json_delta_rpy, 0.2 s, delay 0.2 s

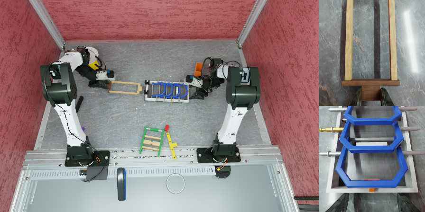R 346 -211 24, 6 64 -77, 100 -9 0, 71. L 387 251 43, -4 -49 -87, -99 10 -1, 25. Camera -195 -17 917, 46 -2 -89, -3 -100 0

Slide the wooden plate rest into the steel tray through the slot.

{"left": {"position": {"x": 0.3, "y": 0.2, "z": -0.1}, "grip": 0.00}}
